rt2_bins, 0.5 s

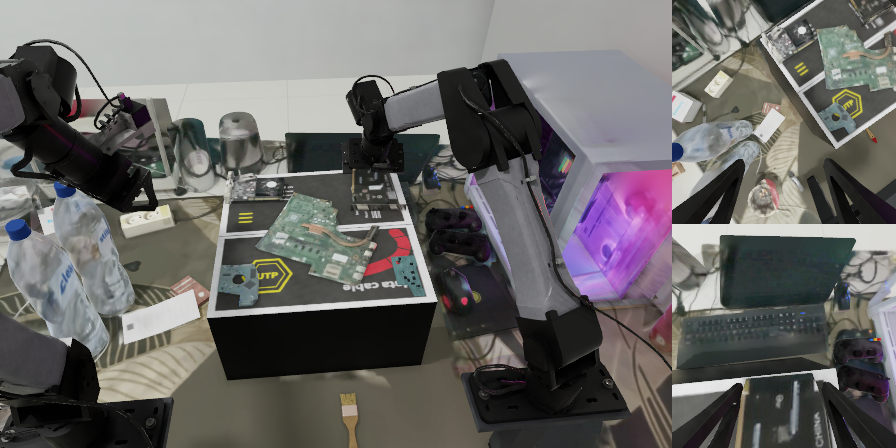R 549 -147 226, 57 -5 -82, -8 -100 0, 84. L 292 274 386, 38 -26 -89, -57 -82 0, 86. Camera -266 8 820, 73 -7 -68, -9 -100 0

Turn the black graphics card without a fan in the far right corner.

0 128 128 156 128 128 128 137 128 128 128 128 128 128 16
